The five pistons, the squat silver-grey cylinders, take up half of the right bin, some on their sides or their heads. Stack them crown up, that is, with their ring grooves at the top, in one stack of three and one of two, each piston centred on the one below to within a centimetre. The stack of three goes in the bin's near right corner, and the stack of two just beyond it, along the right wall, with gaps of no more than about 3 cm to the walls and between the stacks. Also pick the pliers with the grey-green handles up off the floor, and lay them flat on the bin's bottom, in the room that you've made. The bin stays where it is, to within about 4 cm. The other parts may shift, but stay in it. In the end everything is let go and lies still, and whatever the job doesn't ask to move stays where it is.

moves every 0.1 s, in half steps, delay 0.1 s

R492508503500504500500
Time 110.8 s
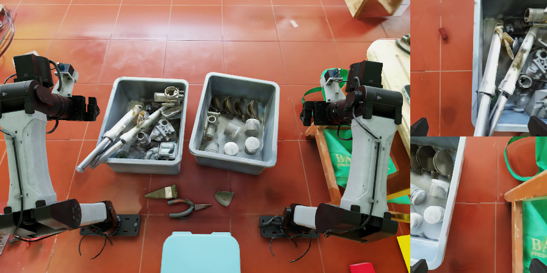C562 R586652351498589546600502501095 L410651354500588547600500499095

R484518503502510500500
R464536507504522498500
R455542510510536495500
R451544516516548495481
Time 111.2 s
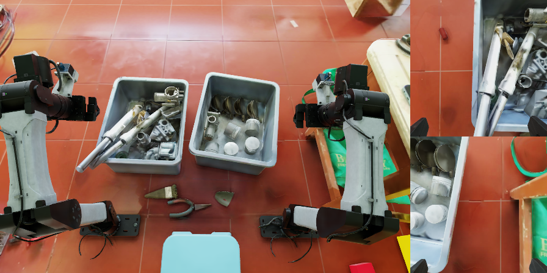C562 R579660351499590543600502498095 L410651354500588547600500499095

R460542524520558494481
R484522524520552496490
R484522527522554496500
R478526526522556494500
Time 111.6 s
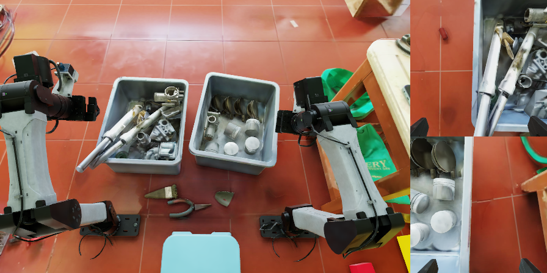C562 R571668352510589545598499479076 L410651354500588547600500499095

R480522520518544494500
R478532520516548495500
R478538524516556495500
R481532518514544495500
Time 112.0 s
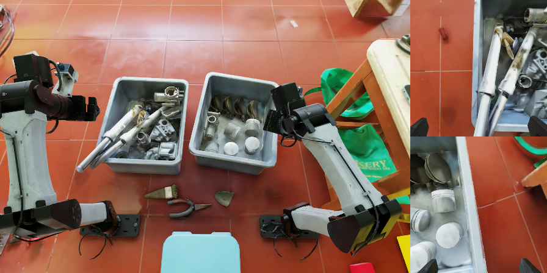C562 R564674354520586547593499462076 L410651354500588547600500499095

R477538516514546495500
R477540516517552492500
R481530514515542493500
R477540514513544493500
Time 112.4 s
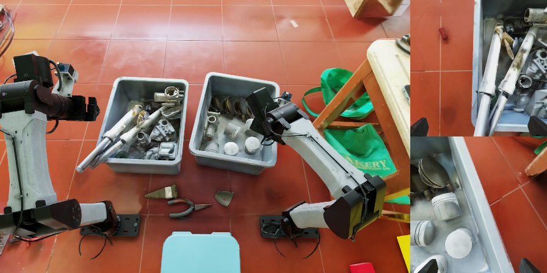C562 R557681356529585545586498449076 L410651354500588547600500499095

R479540514515550493500
R485530511513542491500
R483530510513540491500
R491518511515538493500
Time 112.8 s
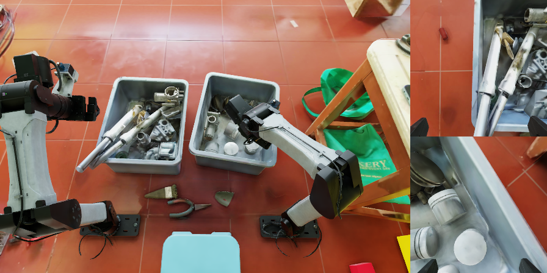C562 R551691358539583540574498432076 L410651354500588547600500499095

R491516511515536493500
R495516507511530491500
R504512502509524491500
R512506501509518489500
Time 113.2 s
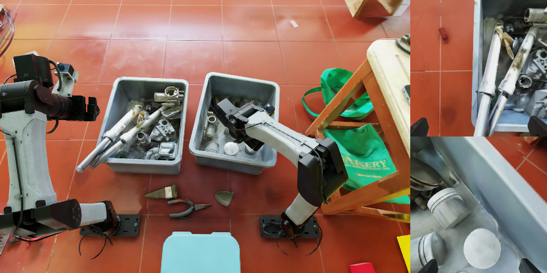C562 R547696359545581537563501422076 L410651354500588547600500499095

R514504501507514489500
R514506501505512490500
R514510499503510488500
R514512499503510488500
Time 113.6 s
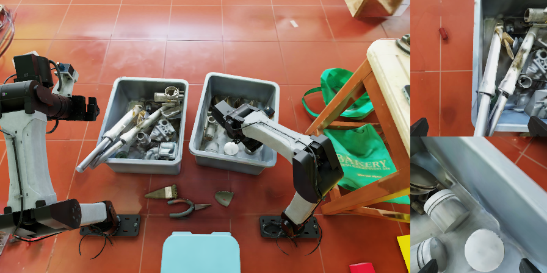C562 R548698359546581536559503419076 L410651354500588547600500499095

R514512499503508488500
R514508499503506488500
R514504497503504488500
R516500497501502488500
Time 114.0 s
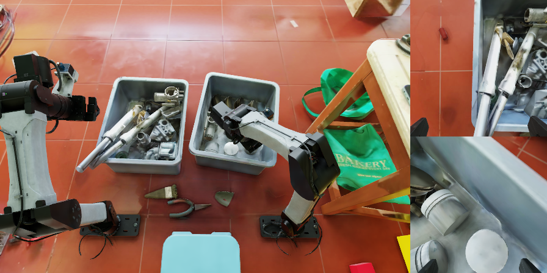C562 R547700360548580536556504417076 L410651354500588547600500499095

R516500495499502488500
R518498494499502488500
R518498494499502488500
R518498494499500488500
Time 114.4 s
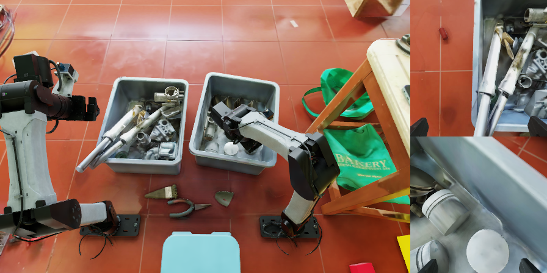C562 R547700360548580536555505417076 L410651354500588547600500499095

R518498494499500486500
R518498494499500486500
R518498494499500486500
R518498494499500486500
R518498494499500486500
R518498494499500488500
R518498494499500488500
R514498495497500488500
R514498495497500490500
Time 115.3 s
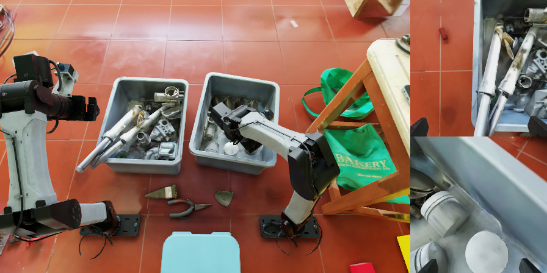C562 R548700360549579536555504417076 L410651354500588547600500499095

R512498495497500490500
R512498495497500490500
R512498495497500490500
R512496495499500490500
R512496495497500490500
R512496495499500490500
R512496495497500492500
R512496495497500492500
R512496495497500492500
R513504493497502490500
R513512489497502490500
R513528491497502490500
R511544491497500492500
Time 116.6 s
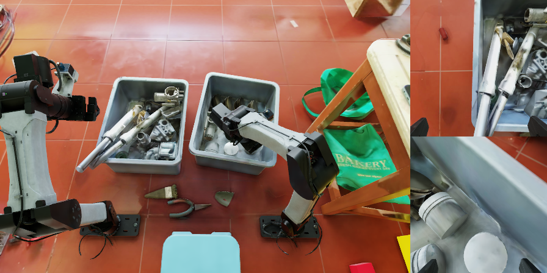C562 R548701359550579536555503417076 L410651354500588547600500499095

R508548497499500494500
R502544502
R501534506
R499520506
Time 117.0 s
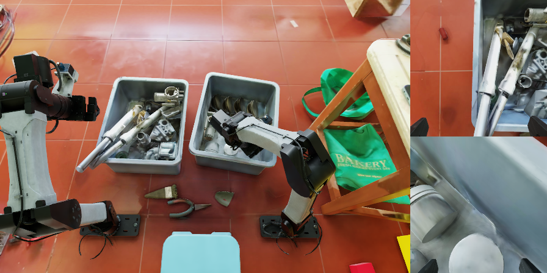C562 R549709358552578534555500417076 L410651354500588547600500499095

R500516504
R502516504
R504520500
R504522500
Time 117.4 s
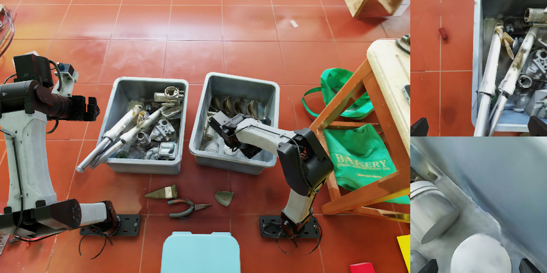C562 R549711359551578535555501417076 L410651354500588547600500499095

R504520500
R504518502
R504512500
R504506500
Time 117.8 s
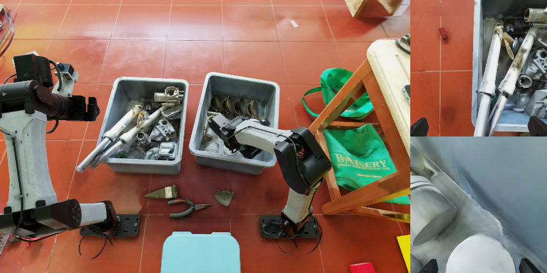C562 R549714359551578535555501417076 L410651354500588547600500499095

R504502500
R504502500
R506502499
R506502497
R506500497
R506500497
R506500497
R506500497
R506500497
R506500497
R506502497
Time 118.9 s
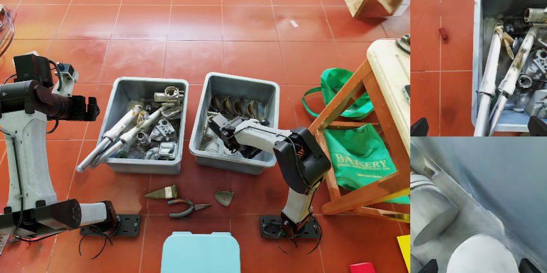C562 R549714359551578536555502417076 L410651354500588547600500499095

R506502497
R504502498
R504500498
R504500496
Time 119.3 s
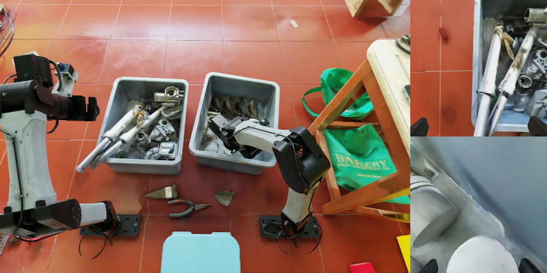C562 R549714359552577536555501417076 L410651354500588547600500499095

R504500496
R504500496
R504500496
R504500496
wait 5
R500500500500500500460
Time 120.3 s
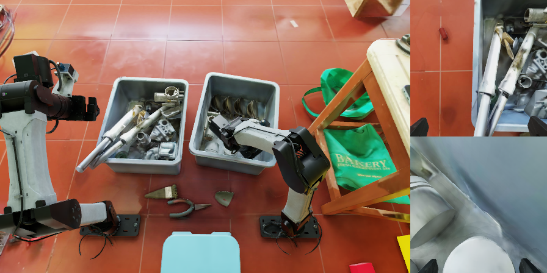C562 R550714358553577535555500417076 L410651354500588547600500499095

R500500502500500500460
R498500502500500500460
R498500502500500500460
R498500502500500500460
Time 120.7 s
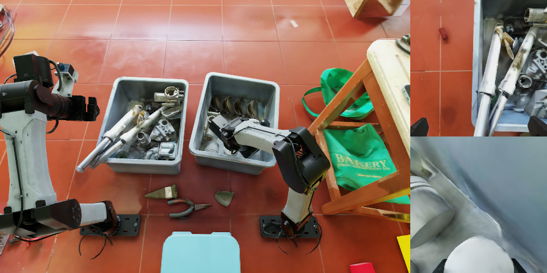C562 R550714358553577535555500417056 L410651354500588547600500499095

R498500502500500500460
R500486502
R500470502
R501442508498484502490
R502416518500468504490
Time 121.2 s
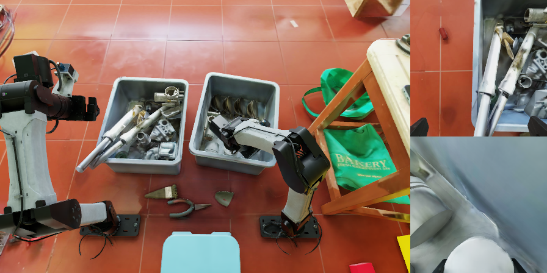C562 R550714358554577534556497417056 L410651354500588547600500499095

R503418532505462506490
R508436541505460506490
R507480534502472502490
R502510522500480500490
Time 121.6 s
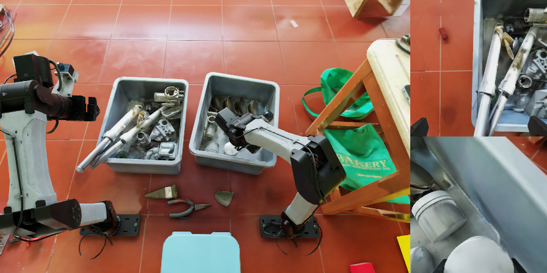C562 R552705361547577542568499427056 L410651354500588547600500499095

R491514517502486504490
R489512517505492506490
R488510519507494507490
R487512517507496507490
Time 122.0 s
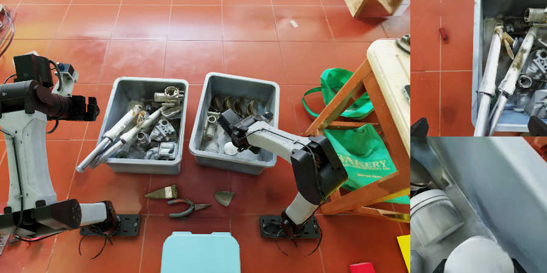C562 R553707361547577543571496429056 L410651354500588547600500499095

R489516515505496506490
R489516515505496506490
R489510515505496506490
R491504513505496506490
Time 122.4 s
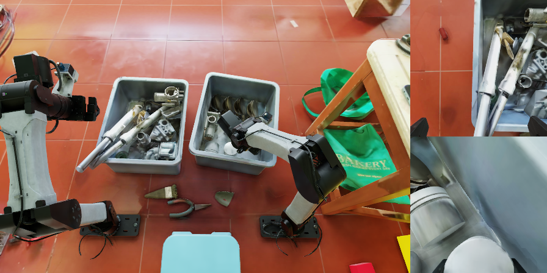C562 R553710361546577544571497430056 L410651354500588547600500499095

R491498515505498506490
R491498513503498506490
R491498513503498506490
R491496513505498506490
R491496513505498506490
R491496513505498506490
R491496513505498506490
R491496513505498506490
R491496513505498506490
